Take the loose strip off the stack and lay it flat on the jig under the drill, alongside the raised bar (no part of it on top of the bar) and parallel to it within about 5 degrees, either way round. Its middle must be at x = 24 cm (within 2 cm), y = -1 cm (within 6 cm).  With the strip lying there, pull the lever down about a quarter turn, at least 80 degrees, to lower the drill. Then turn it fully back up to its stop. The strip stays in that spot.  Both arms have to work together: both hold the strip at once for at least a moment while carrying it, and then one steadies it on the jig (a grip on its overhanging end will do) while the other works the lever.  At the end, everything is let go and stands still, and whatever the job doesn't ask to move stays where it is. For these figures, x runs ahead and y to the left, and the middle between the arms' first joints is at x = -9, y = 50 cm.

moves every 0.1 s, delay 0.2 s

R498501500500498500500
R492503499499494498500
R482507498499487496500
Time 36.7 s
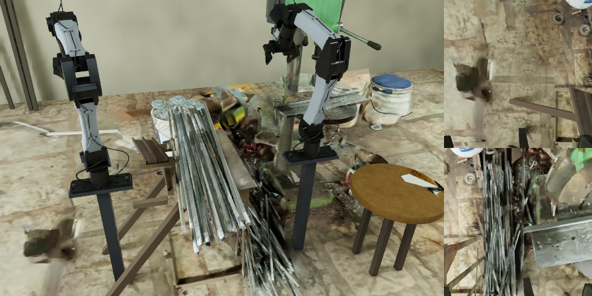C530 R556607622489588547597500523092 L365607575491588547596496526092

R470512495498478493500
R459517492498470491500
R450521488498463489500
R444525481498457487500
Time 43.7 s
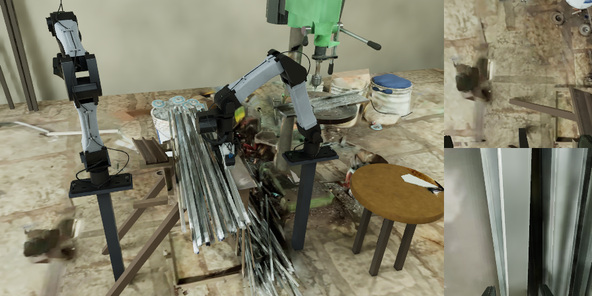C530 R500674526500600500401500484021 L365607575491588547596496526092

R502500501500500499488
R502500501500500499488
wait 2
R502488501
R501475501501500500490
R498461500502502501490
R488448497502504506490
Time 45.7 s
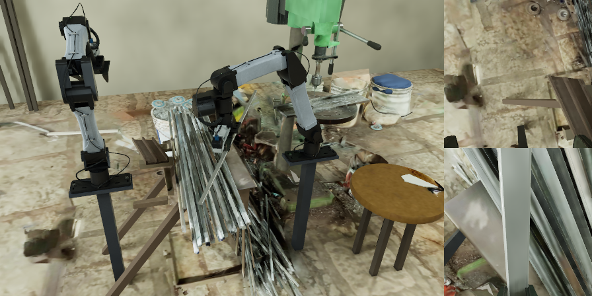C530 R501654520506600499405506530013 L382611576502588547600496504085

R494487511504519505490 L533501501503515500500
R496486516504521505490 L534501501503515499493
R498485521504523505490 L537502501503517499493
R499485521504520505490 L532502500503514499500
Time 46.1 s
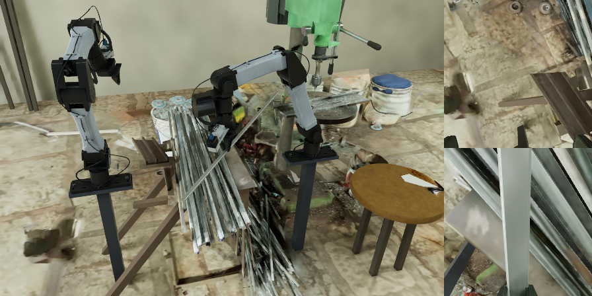C530 R501654521506600499411506545013 L392613577509588546599496488083

R502484529504522505490 L534502500503515499500
R504482534504523506490 L538502501503517499500
R502481531503520507490 L532501500503514499500
R503482537503520507490 L531503501502514499493
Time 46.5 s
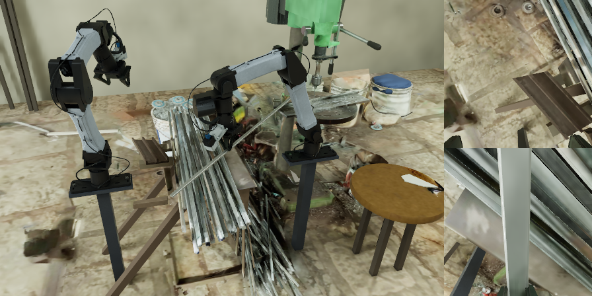C530 R503655524508600500420507560013 L403615578516588545596496472079

R506484544503521506490 L534505501501515499493
R506485544503520506490 L533505502501515499500
R508485546503518506490 L532507502500515499500
R509486546503515506490 L532506502501515499500
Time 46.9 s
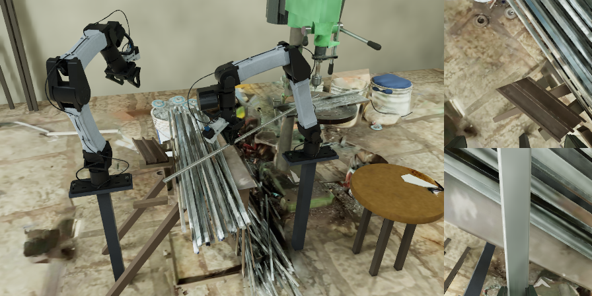C530 R505654534508600499433506574013 L413616579523587544591497458072

R511487550504514506490 L535507501501516499500
R507487538504510506490 L525505500500512499500
R508488537504508505490 L525506500500512499493
R509489541504507505490 L529505501501514499493
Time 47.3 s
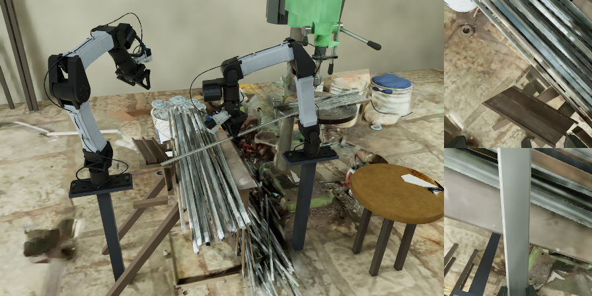C530 R509654546507600498445506584013 L423618580529587541584497446072

R512490550504508505490 L535507501501516499500
R508489539504506505490 L526505500500513499500
R509489538504504504490 L526505500500512499500
R510490541504503504490 L530505501501514499500
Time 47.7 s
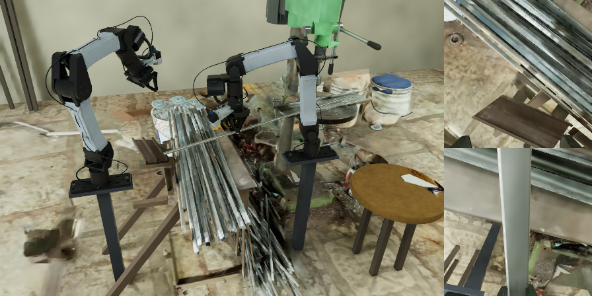C530 R512654557506600497453505588013 L431620580533587537577497436066

R513491549504504504490 L537506502502516498500
R510490537504502504490 L528503501501512498500
R510490536505501504490 L528503501501513498493
R512491540505501504490 L532504502502514498493
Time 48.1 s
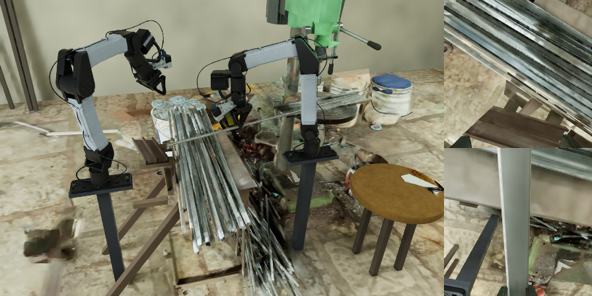C530 R515654569506600496457506590013 L440624581537587532569497427066

R515491549505502504490 L539506503503516497500
R512490538505501503490 L530501502502513497500
R511491536505500503490 L529503501502512497495
R512491540505500503490 L533505503503513497495
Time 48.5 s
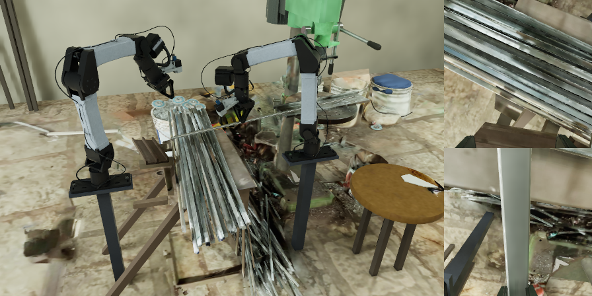C530 R518655580504600496460506591013 L448628581540587527560497420060

R515492548505501503490 L539508503503515497500
R512492537505500502490 L529506501501512498500
R509493532505499502490 L525507502502510497500
R507493530505499501490 L524504503503508496500
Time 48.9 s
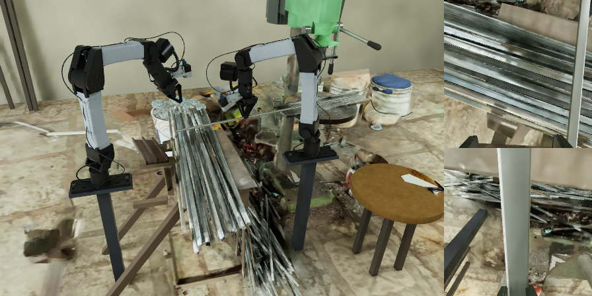C530 R522655590503600495462505592013 L457633582543588522551497414055

R507494533505501501490 L524507501502508497500
R506493531505501501490 L520512499500507498500
R503491528506501502490 L517511499500506498500
R501489526506500502490 L513511497499505499495
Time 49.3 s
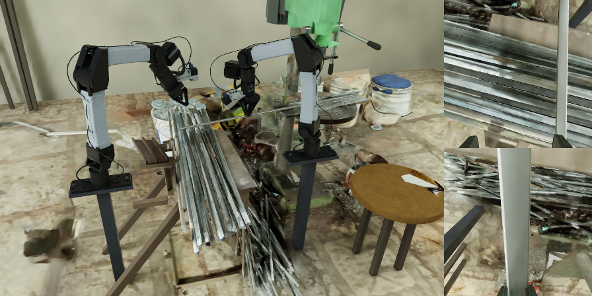C530 R525656596503600495461506592013 L463636583546586522545499411055

R501489524506501502490 L511511496499504499495
R501489523506501502490 L510512496499504499500
R502489523506502502490 L508511497499503499500
R501489523506502502490 L508511497499503499500
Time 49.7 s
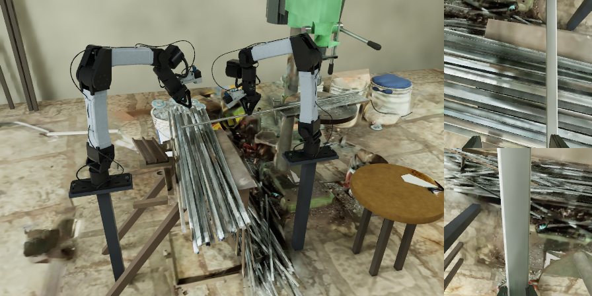C530 R526656600502600495460506592013 L466639584547586521543499410051

R501490523506502501490 L509511497499503499500
R500490520506502501490 L508509496498503499500
R500489518506502501490 L506506496498503500500
R500489516506502501490 L505504496
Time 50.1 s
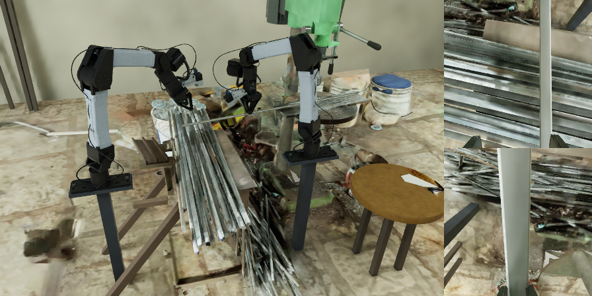C530 R527657603502600494461506592013 L467641584547586521543499410051

R500488516506502502490 L505502496
R500489516506502501490 L505501496
R500489515506502501490 L505501496
R499489515506502501490 L505501496
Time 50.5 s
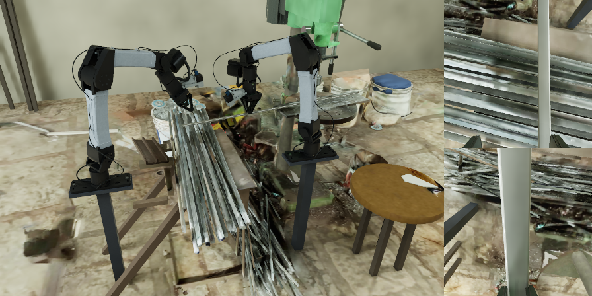C530 R527657603502600494460506592013 L467642584546586521542499409051

R500489515506502501490 L505501496
R500489515506502501490 L505501496
R500489515506502501490 L505501497
R499489515506502501490 L503500498
R499489515507503502490 L502500499
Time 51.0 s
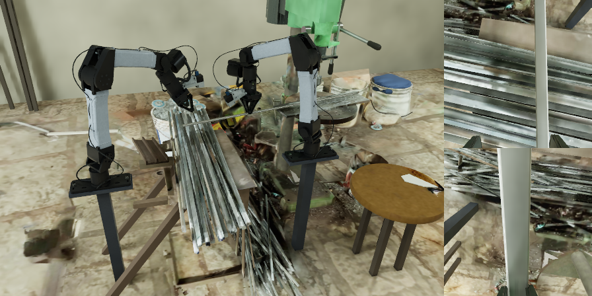C530 R527657603502600494460506591013 L468643584547586520541498409051

R501491513506502501490
R503492510505502500490
R503492510505502500490
R503492510505502500490
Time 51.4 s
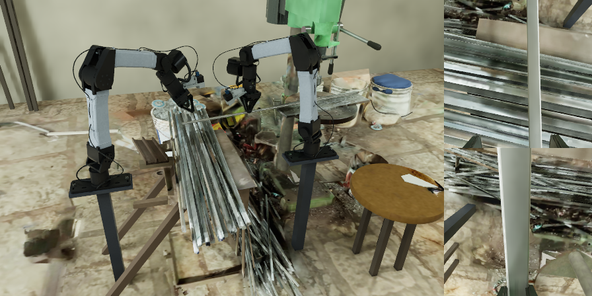C530 R526656605501600495460505592013 L468643583547586519541498409051

R503492510505502500490
R503492510505502500490
R503492510505502500490
R502493509505502500490
R501494507504501500490
R501495504
R500495503
R500496502
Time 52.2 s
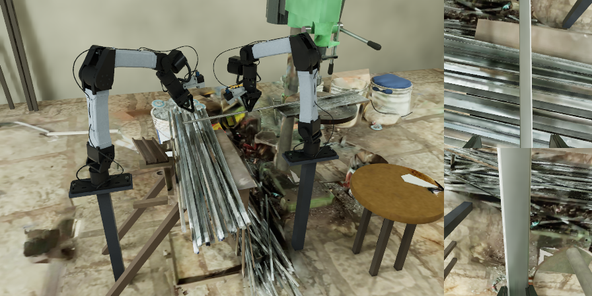C530 R527655606501600498461503592013 L468643583547586519540498408051

R500496502
R500496502
R500496502 L501508498
R500496502 L501517495
R500496502 L499529491499499500500
R500496502 L497534490
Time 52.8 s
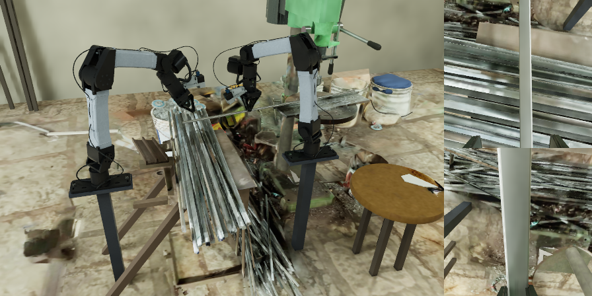C530 R527655607501600498461502592013 L469644583548585519540498408051

R500496502 L496527493499498501494
R500497501 L496520495499497501494
R500498501 L496510499500497500460
R501498500 L496506499499497501460
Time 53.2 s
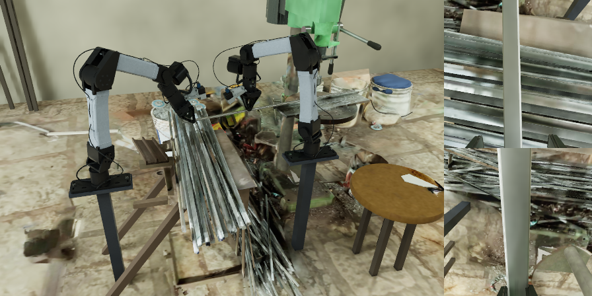C530 R527655607501600499461501592013 L470654581549585518538498408047

R501498500 L496502500499497501477
R500498500 L496502498499498501488
R501498500 L496502498499499501488
R501498500 L496502498499499501488
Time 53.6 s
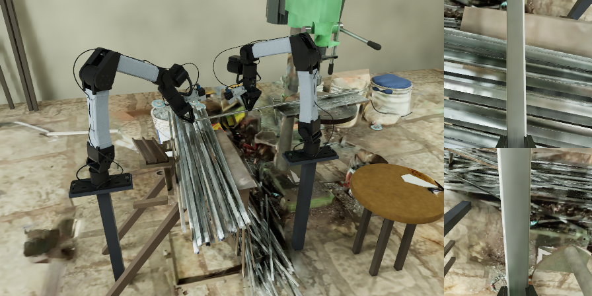C530 R527655607501600499461502592013 L469656581548585520540498408013

R509498505 L505504503
R517499510 L513506509
R529500517 L525506516
R536501519 L532505519
R532501516 L529504516
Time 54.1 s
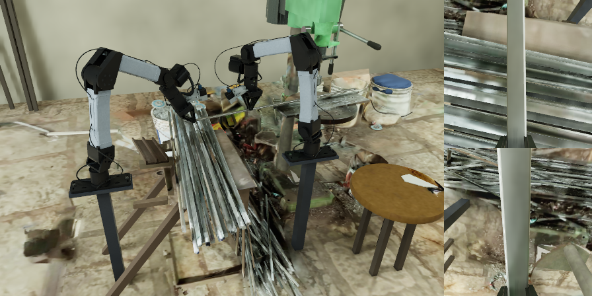C530 R529655609502600499461502592013 L472656584549585520540498409013

R531502516 L528504516
R533503516 L530504517
R532503515 L529505516
R529504514 L527506515
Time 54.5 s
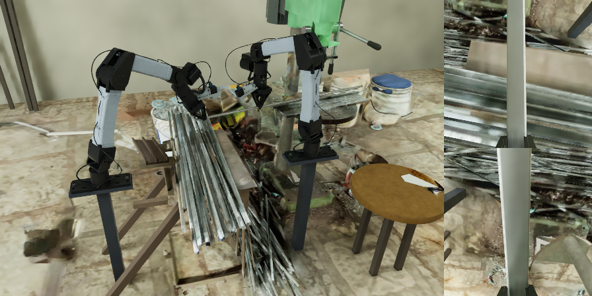C530 R540655616502600500461501592013 L483657591549585520540499408013

R525505512 L522507513499500502490
R521506510 L519508511
R518506507 L515508508
R514505505 L512507506
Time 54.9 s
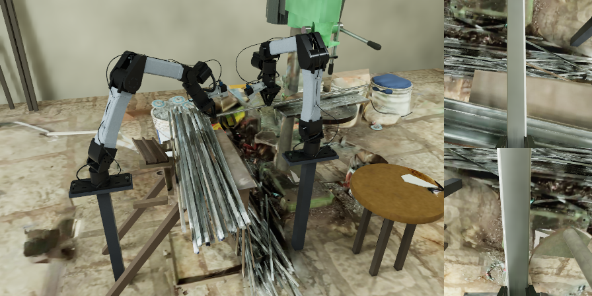C530 R550656622502600500461501592013 L493658597549584521540499408013

R510507503498500502490 L508509504498499502490
R507509502 L505511503497499502490
R504512502498500502490 L503512502497499502490
R504513501497500502490 L502514502497499502490
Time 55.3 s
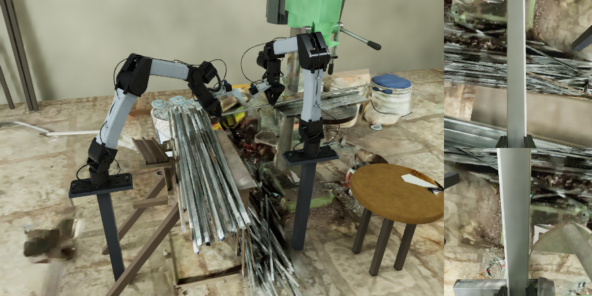C530 R555656625503600501462500592013 L497658600550584521540499408013

R503514501497500502490 L501515502497500502490
R503515501497500502490 L502516502497500502490
R502513500497500502490 L501514500497500502490
R501511498497500502490 L499512499497500502490
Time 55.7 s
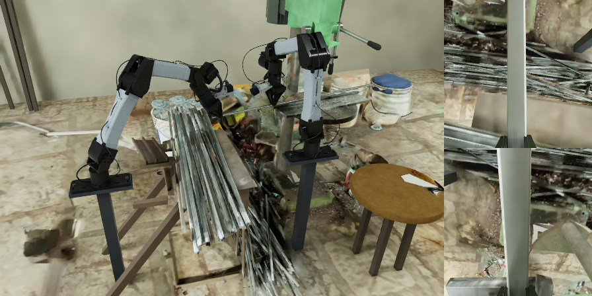C530 R556657627503600501462500592013 L499660601550584521540500408013

R500509497497500502490 L498510498497500503490
R500509497497500502490 L498510498497500502490
R500509497497500502490 L498510498497500502490
R499509497497500502490 L497510497497500502490
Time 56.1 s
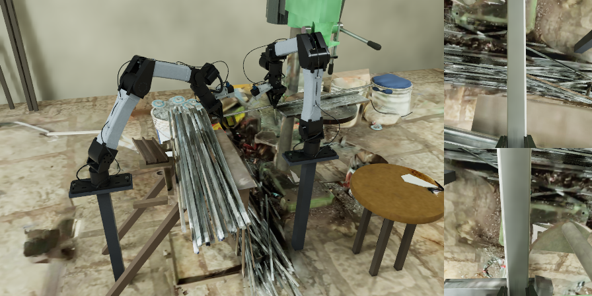C530 R557658627502600501462500592013 L499660602550584521540500408013

R499509497497500502490 L497510497497500503490
R499508497497500502490 L498509497497500502490
R499507497497500502490 L498509498497500502490
R500507497497500502490 L497509497497500502490
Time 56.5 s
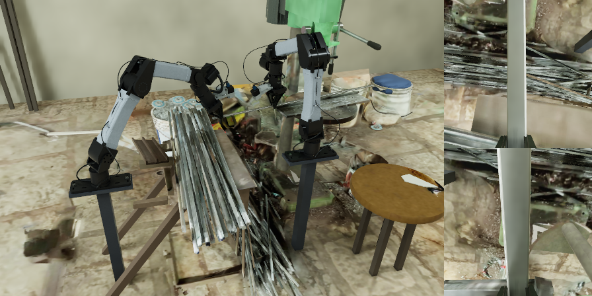C530 R557659627502600501462500592013 L499661602550584521540500408013

R500507497497500502490 L498509497497500502490
R500507497497500501490 L497509497497500502490
R500507497497500501490 L498509497497500502490
R500507497497500501490 L498509497497500502490
R499507497497500502490 L497509497497500502490
R499507497497500502490 L497509497497500502490
R500506497497501501490 L498508497497500502490
R500506497 L497508497497500502490
R500505497 L498508498497500502490
R500505497 L498508498497500502490
R500505497 L498507498497500502490
R500505497 L498507498497500502490
R500504497 L497507498498500502490
R500504497 L497507498498500502490
R500504497 L497507498498500502490
R500507497 L497509498498500502490
R500510497 L497510498498500502490
R500511497 L497511497497500502490
R500512497 L497513497498500502490
R500512497 L497514498
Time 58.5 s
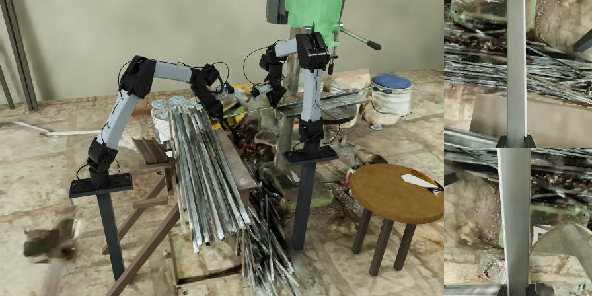C530 R557660627502600500462500592013 L499662602549585521540499408013

R500511497 L497513498
R500511497 L497514497
R500512497 L498515497
R500512497 L498514497
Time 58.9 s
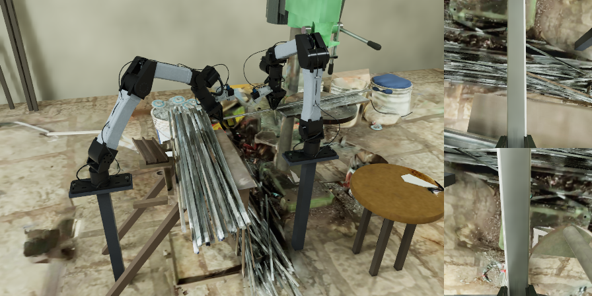C530 R556662627501600500461500592013 L499664602549585521540499408013

R500512496 L497515497
R501513496 L498515497
R500500500500500500490 L500500500500500500490
R500500500 L500500500
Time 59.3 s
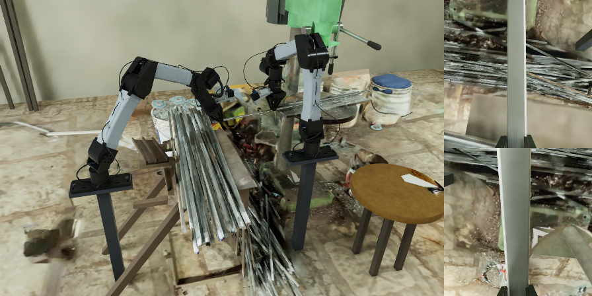C530 R556664628501600501461500592013 L499666602549585521540499408013

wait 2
R499500500500500501528
R499500500500500501528
R495487500502502502525 L500499500
R489474504505504503507
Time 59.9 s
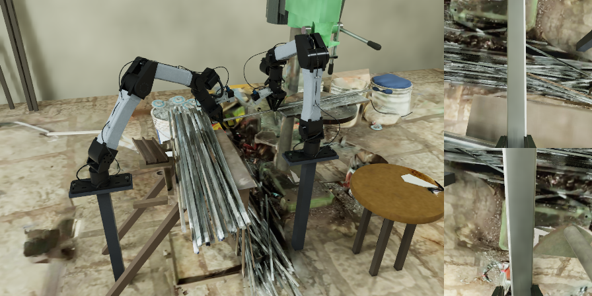C530 R557664627502600499462502592029 L499666602549584521540500409013

R488461502510511505508
R488451500514517507505
R491455493514520508505
R493463488512522508500
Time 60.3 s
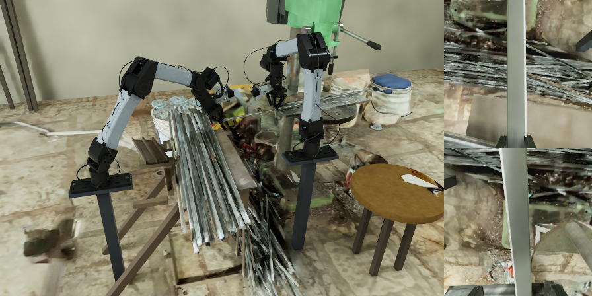C530 R557658627500600503468497595048 L499666602549584521540500409013

R496471485510522508500
R498477483509523508500
R500482480508523507500
R500485481508523507500
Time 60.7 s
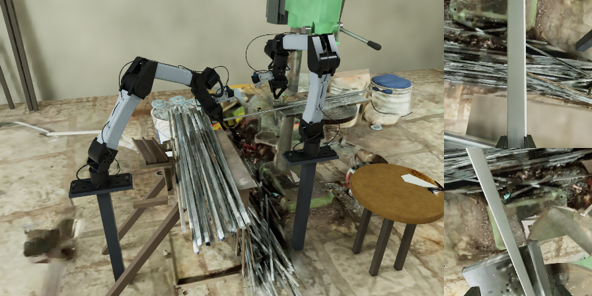C530 R557644626494598521491479597051 L499665602549585521540499409013

R501485483509523507505
R502485484509524508505
R503485484509524508500
R503485485509524508500
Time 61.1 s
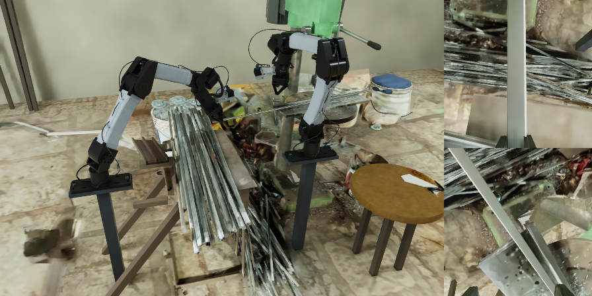C530 R558637622493594533515468594055 L499665602549585521540499409013

R504485487509524508500
R505485487509525507500
R507486488509525507500
R508485488509525507500
